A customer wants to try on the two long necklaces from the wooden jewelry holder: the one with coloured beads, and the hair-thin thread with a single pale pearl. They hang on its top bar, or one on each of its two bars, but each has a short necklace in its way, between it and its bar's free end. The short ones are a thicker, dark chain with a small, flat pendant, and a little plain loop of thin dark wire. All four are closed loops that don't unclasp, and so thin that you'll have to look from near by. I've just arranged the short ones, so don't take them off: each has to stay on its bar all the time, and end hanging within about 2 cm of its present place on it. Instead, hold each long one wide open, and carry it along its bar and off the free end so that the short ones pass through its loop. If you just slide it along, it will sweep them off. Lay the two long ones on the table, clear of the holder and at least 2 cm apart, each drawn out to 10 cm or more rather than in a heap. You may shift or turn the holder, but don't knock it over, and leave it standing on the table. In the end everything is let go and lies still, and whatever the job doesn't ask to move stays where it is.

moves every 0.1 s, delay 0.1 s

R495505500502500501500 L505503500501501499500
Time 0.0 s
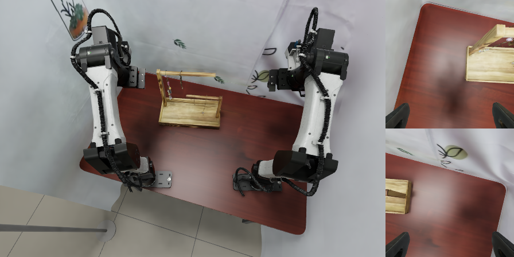C563 R578642365501588548600500498094 L442644373501589545600500497094

R489510499504500501500 L510505501502502498500
R479518498509500502488 L521510502504503496490
R471517498516499503488 L529509502508504495490
R473510500518501503493 L529505501510504494495
R474507506521502504488 L530502503512504493491
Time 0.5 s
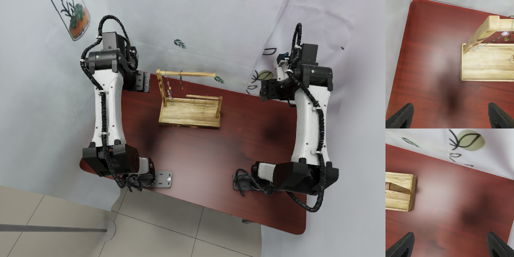C563 R570653362497587549600503502083 L448650373505590543600498493085

R474509511522503504488 L531502506513504492491
R472515510522503504494 L536505507512505491495
R482505510518505503500 L527501506510503492500
R483501512520506504489 L527499507511502492491
R481502513521506504489 L529500507512503491491
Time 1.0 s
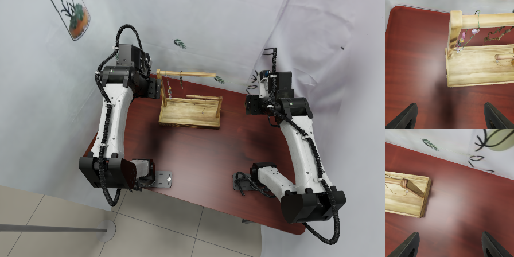C563 R558663361491578562600507506069 L459655373513586550599493486074

R474512508522504505494 L535504506512505491495
R483503508519505505500 L526500506511503492500
R485500512520507506488 L527498508511503491491
R481499513522508507488 L529499508512503491491
R474508510523506507494 L535503506512504490500
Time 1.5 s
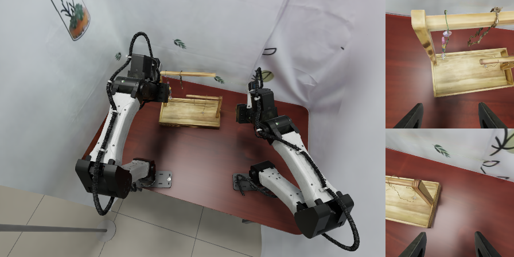C563 R548673361487568572599508510052 L469661373521581555597488480061

R482501509519507507500 L527499506511503491500
R484496514521508509490 L526497508512502491491
R480493517523508511490 L529496510513503491491
R474502514524505511494 L535500508513504491495
R470503517523504513490 L535502509514504490491
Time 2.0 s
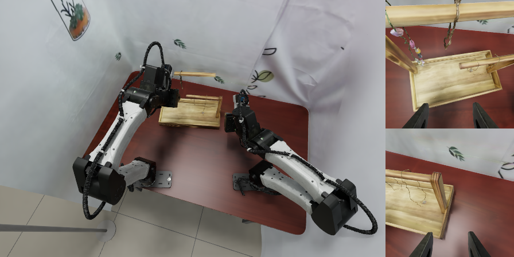C563 R537684360483555582599510514040 L481667373532575558594482471050

R470499522524504515491 L535501510515503489491
R470493524524504516495 L533498511515502489495
R478480520522504516500 L523489512513500491500
R480472519521504518493 L519486513513500491493
R481468519521503518493 L518488512512500492493
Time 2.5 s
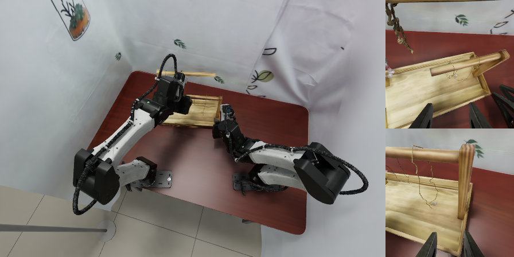C563 R527697363479546587598510518031 L493673373542569560590478463041

R482480515517502515500 L519496508510501493500
R486485511515501512500 L517497507508501494500
R488480510515501512500 L514496508507500494500
R490478508514502511500 L511495508506499495500
R492480507512502509500 L510495507506499496500
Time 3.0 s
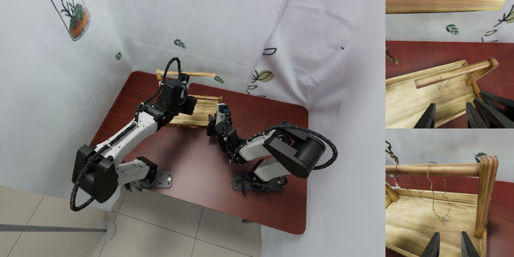C563 R520696369474530592596520521024 L499673374547561564588475458034

R493483506511502508500 L510496506506500496500
R495487506510502506500 L510498506505500496500
R494488505509501506500 L509499505505500496500
R495486504508501505500 L508497505504499497500
R497484503508501505500 L505495504504499497500
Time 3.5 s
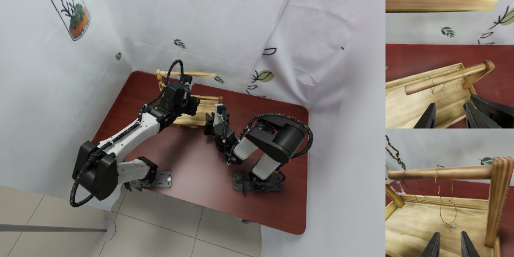C563 R517697370472524593595523522024 L502674375550558565586475457034

R498485503506501504500 L503494505504499497500
R499488502505502503500 L502494505503499497500
R500490502504502502500 L502495504503499498500
R500490502504502502500 L501496503503499498500
R500492502503502502500 L501497503502499498500
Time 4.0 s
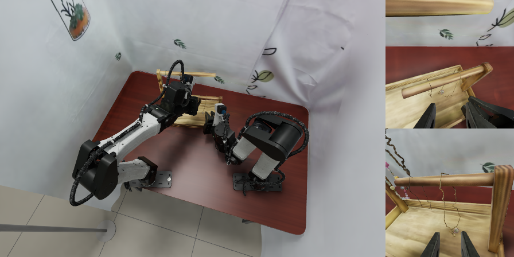C563 R516694371472519594594525523024 L503674375550556566586474456034

R500495501 L501498502
R500497501 L501497501
hold
hold
hold
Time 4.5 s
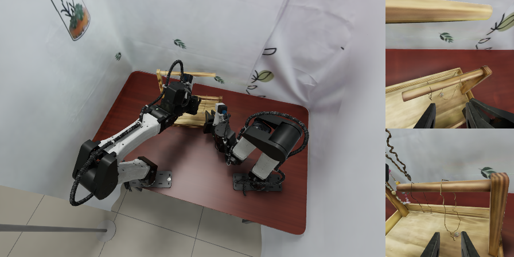C563 R516693371473517595594525522024 L503673376551554567586474456034

hold
R498500504
R496500507
R493500514
R491499519
R491500523
R491502523
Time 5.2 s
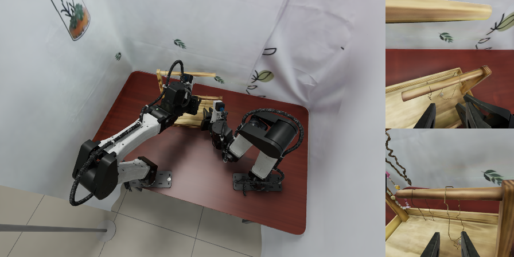C563 R514691375474515596594526521024 L503673376551554567586474456034

R491505518498497498500
R492506513498496498500
R495508507497496497500
R498509503497497497500
R498509501497497497500
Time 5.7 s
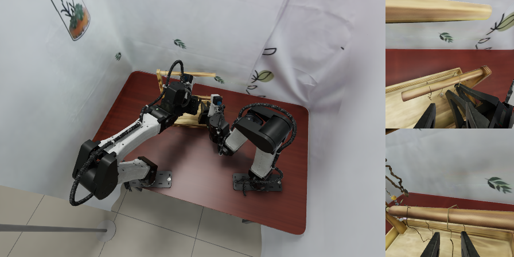C563 R512690381475513596594527521024 L503673376551554567586474456034

R499508501497497497500
R499508501497497498476
R499508501497497498476
R499508501497498498492
R499507500497499498500
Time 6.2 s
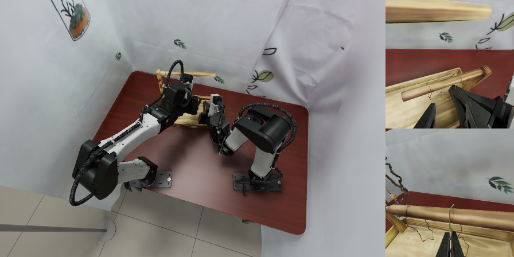C563 R512691381473514595594526522002 L503673376551554567586474456034

R499505500
R500503500
hold
hold
R501497498500498501498
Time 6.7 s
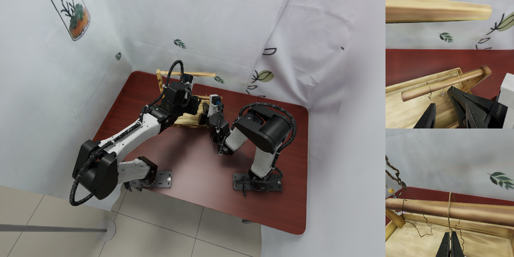C563 R511693381473517595594525523002 L503673376551554567586474456034

R501497495499495502498
R502495487498489502498
R503492479497484503498
R502490470497480504498 L503500500
R498491468497479504498 L506501501
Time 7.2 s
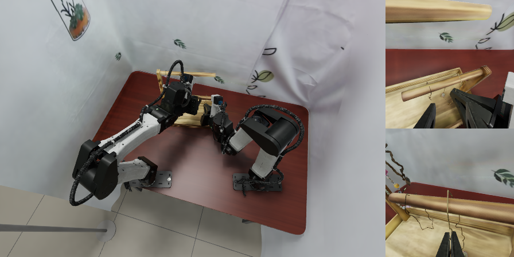C563 R512692379464519591591526531002 L504673376551554567586474456034

R495496473497483503498 L506501501
R495499475497485502498 L509501503
R496500477497487501498 L510499504
R499500477497489501498 L512498505
R500498480498491502498 L510495506502498499500
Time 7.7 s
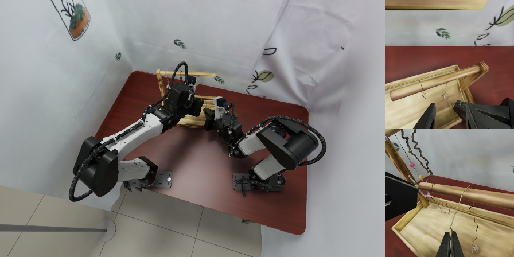C563 R511690372448521583584530545002 L506675374551556565586474455034

R500499482498492501498 L510493507503497498500
R501501486498494501498 L507492508503497498500
R501500486499494501498 L507491508503498497500
R502500485499494501498 L508491509503498497500
R502499484499494501498 L510491508503498497500
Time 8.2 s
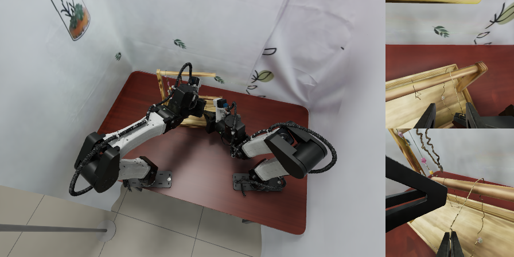C563 R510689368440522577579533552002 L509676374549558565587475457034

R502498487500495502498 L509491507503499497500
R502499490500497501498 L506491507503499497500
R503502492 L504490508503498497500
R503501493 L504490508503498497500
R503499493 L504491507503499497500
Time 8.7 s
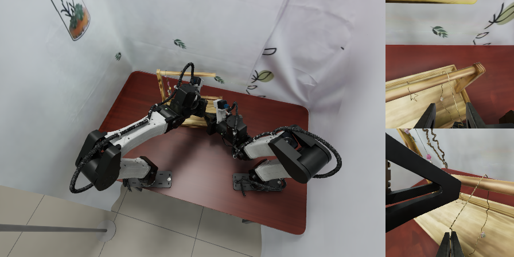C563 R510689366437523574577534555002 L510676374549558565587475457034

R503499493 L503493505503499498500
R502498495 L502496503
R501497497 L501498502
R500498499
R499498499
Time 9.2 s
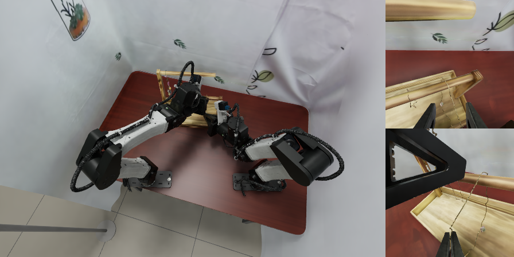C563 R511689364437522574576534555002 L511674376550555568587474457034

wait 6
L501503500
L502505500
L505510501
L506514501
L504514501
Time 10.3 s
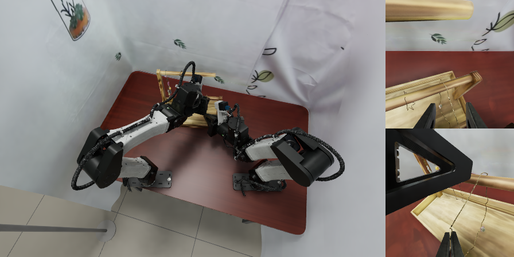C563 R511689364437522574576534555002 L512675377550554568586474457034

L502515500
L500517499
L500520498
L500523497
L500522497
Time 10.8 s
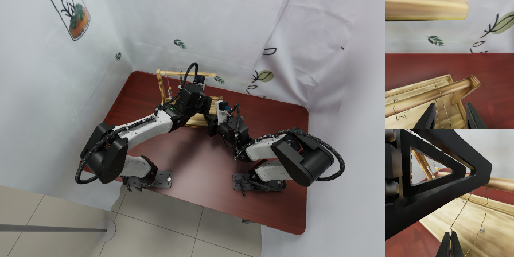C563 R511689364437522574576534555002 L515676378551552568586474456034

L499521497
L497519497
L496517496
L495515495
L495515495498500502500
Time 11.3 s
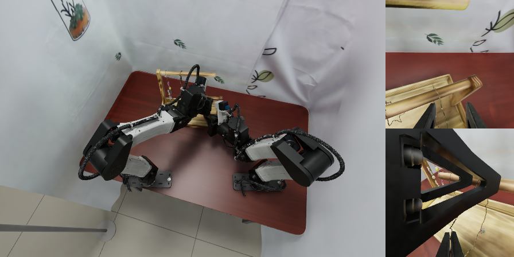C563 R511689364437522574576534555002 L516678378551552569586474456034

L495516495497500502500
L495516495497500502500
L496513496497500502500
L497507498
L499504499
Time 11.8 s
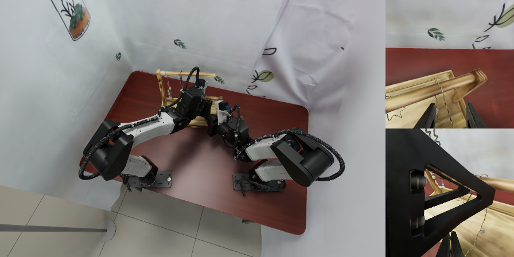C563 R511689364437522574576534555002 L515681377550554568586474457034

L499503499
L499502499
hold
hold
L500501499500500500466
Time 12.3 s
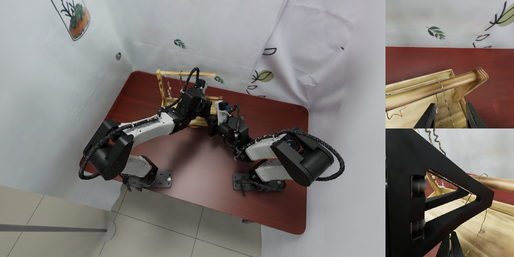C563 R511689364437522574576534555002 L515682377550554568586474457034

L500501499500500500466
L500501499500500500488
hold
hold
hold
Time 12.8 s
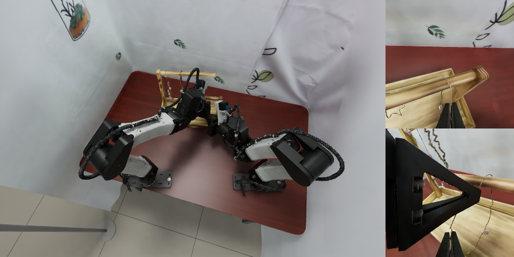C563 R511689364437522574576534555002 L515682377550555567586474457003

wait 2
R500498501 L500497502
R501497502 L500496503
R500493505 L500492505
R499489507 L501489507
R500485512 L502485511
R500480518 L502481516
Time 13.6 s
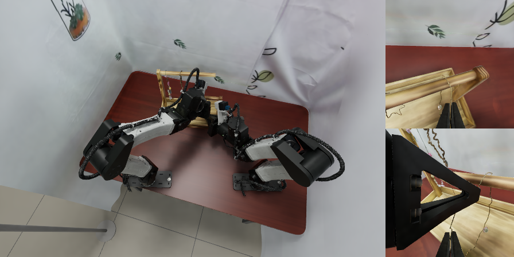C563 R511690364437523574576534555002 L515682377550555567586474457003

R499480520 L502482518
R498484517 L502487516
R498489514 L502491513499503502498
R498493510 L501494509499503502498
R498495510 L501493509500503502498
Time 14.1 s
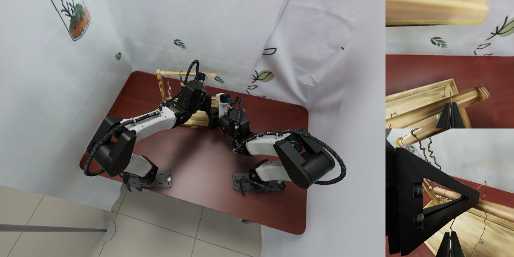C563 R512684370437520575576535554002 L516678383549553569587473459003

R498496510 L500493510
R498496512 L501493512
R498496510 L501493510
R498496509 L501493509
R498495509 L500494508
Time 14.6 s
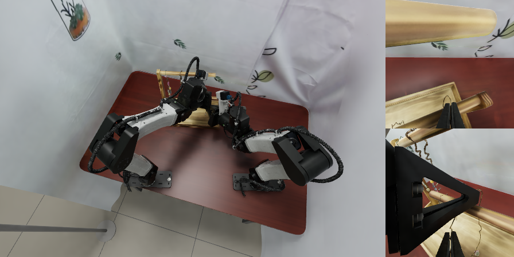C563 R512684373437521575576535554002 L516677385549554569587473459003

R498495509 L500493507
R498494507 L501493506
R498495505 L501493505
R498495505 L501493505
R498495505 L501493505
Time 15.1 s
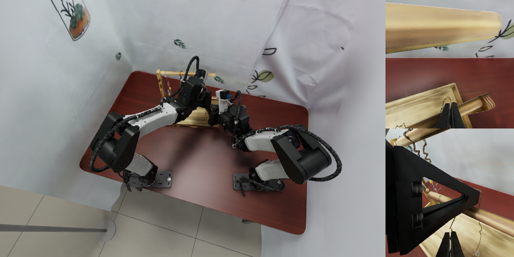C563 R512684373437522574576535554002 L516677386549554568587473458003

R498495506 L500494504
R499496504 L499498502
R499500502
R500503500
hold
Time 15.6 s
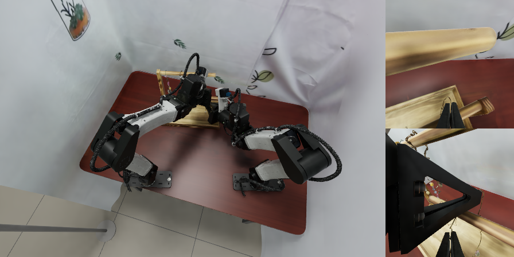C563 R512683375436521574576534555002 L516676387549554568587475457003

hold
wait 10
R499499501 L500499500
R497499502500499501498 L499499501
R494498502499497502498 L496499503501500501498
R492497503499495502498 L494499504501501502498
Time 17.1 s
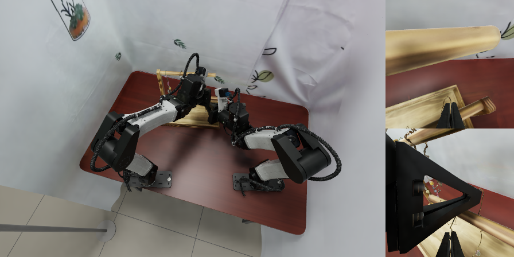C563 R511683375436522574576534556002 L515676388549554568587475458002

R488495503499494503498 L491499504502501503498
R485495503499493504498 L488499504503502504498
R481497501499492504498 L485499504503502504498
R478497500499492504498 L482499504503502505498
R475493500500493505498 L479500502503502504498
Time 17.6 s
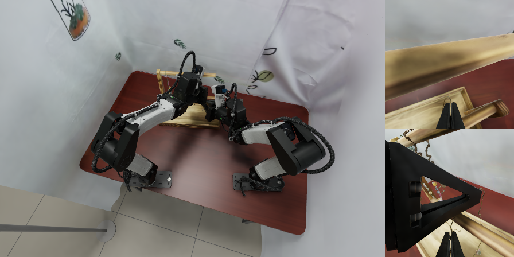C563 R508684378432523570573536559002 L511676391547554569588478457002

R473489499501493505498 L476500501503501504498
R470489497501494505498 L474499498502501503498
R470490495501496505498 L472500496502501503498
R470493494501497504498 L470500494501500503498
R471493493501499504498 L469502493501500503498
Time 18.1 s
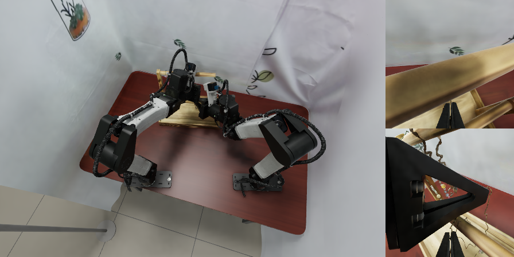C563 R499683379428523565568538562002 L504676393548554569587480456002

R471493492502499503498 L469501492502500503509
R472492491502500503498 L469501490502500503500
R473493489502500503498 L471500489502500502514
R475493488501500504498 L472500488502500502505
R479491488501501504498 L475498486
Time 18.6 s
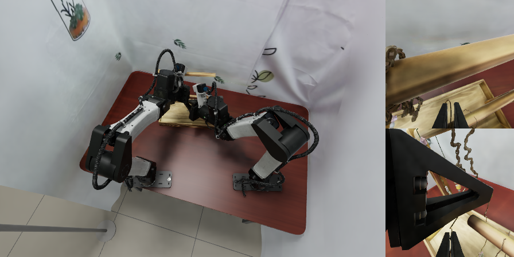C563 R488683377426523563567538564002 L493675392547554570588480456010

R483487489501502504498 L479499482
R488481487501503502498 L481496481500502502510
R493478483501503500498 L481495481501502502510
R501473478500503497498 L480494481502503502509
R507467475501503495498 L480494482504503501500
